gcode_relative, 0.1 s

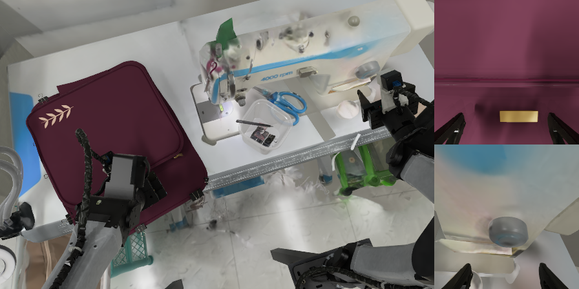R 368 -470 113, 92 -14 -36, -1 -94 35, 72. L 301 157 39, 32 7 -94, 25 -97 1, 93. Camera 143 -10 751, 30 -7 -95, -29 -96 -1

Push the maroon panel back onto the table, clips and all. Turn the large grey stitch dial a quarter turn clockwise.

T1 G91 G1 X0.1 Y0.3 Z0.0 A0.0 B0.0 C0.0 S72.4
